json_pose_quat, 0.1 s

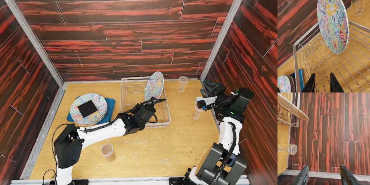R 382 -396 335, 86 50 -8, 7 5 100, 56. L 372 -88 195, 88 -14 -45, -38 -76 -52, 25. Camera -110 -69 898, 64 0 -77, -2 -100 -2
{"right": {"position": [0.382, -0.396, 0.335], "rotation": [0.341, 0.366, 0.638, 0.586], "gripper": 0.056}, "left": {"position": [0.372, -0.088, 0.195], "rotation": [0.121, -0.789, 0.322, -0.510], "gripper": 0.025}}

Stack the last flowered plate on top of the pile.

{"right": {"rotation": [0.340, 0.366, 0.639, 0.585]}, "left": {"position": [0.370, -0.113, 0.194], "rotation": [0.125, -0.791, 0.272, -0.533], "gripper": 0.024}}
